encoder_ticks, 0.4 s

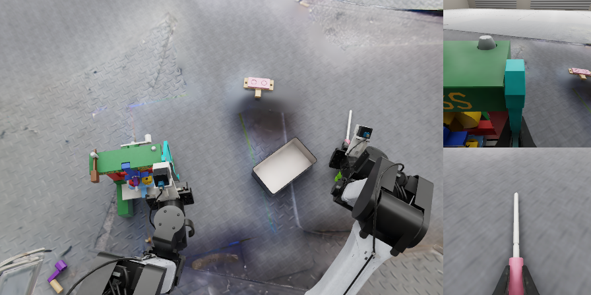R joints -48 144 62 48 -14 -9, 379 -527 14, 71 -44 -55, -53 -85 -1, 14. L joints -31 118 31 73 -22 -5, 411 -2 167, 97 -13 -22, -13 -99 0, 8. Camera 165 -64 875, 34 -10 -93, -29 -96 0
1499,3690,2749,2598,1891,1946,14,1696,3386,2396,2882,1792,1986,8

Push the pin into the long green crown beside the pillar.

1475,3587,2707,2501,1729,1817,0,1696,3386,2396,2882,1792,1986,0
